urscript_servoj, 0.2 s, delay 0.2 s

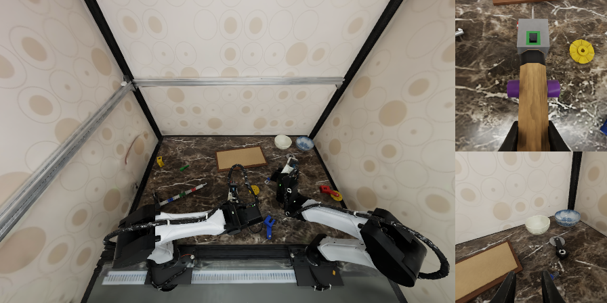R joints 36 77 27 36 51 20, 350 -213 189, 95 -28 -17, -31 -94 -15, 25. L joints -74 90 57 -44 -33 -70, 175 34 109, 58 -4 -81, -1 -100 5, 28. Camera -55 64 799, 63 -1 -77, -1 -100 0
servoj([0.6298, 1.3378, 0.4718, 0.6236, 0.8930, 0.3408]) # right
rq_move(187) # right
servoj([-1.2907, 1.5661, 0.9964, -0.7717, -0.5742, -1.2278]) # left
rq_move(181) # left

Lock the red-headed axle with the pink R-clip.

servoj([0.6287, 1.3384, 0.4818, 0.5996, 0.8764, 0.3274]) # right
rq_move(188) # right
servoj([-1.3067, 1.6565, 0.9501, -0.7522, -0.7281, -1.3534]) # left
rq_move(255) # left
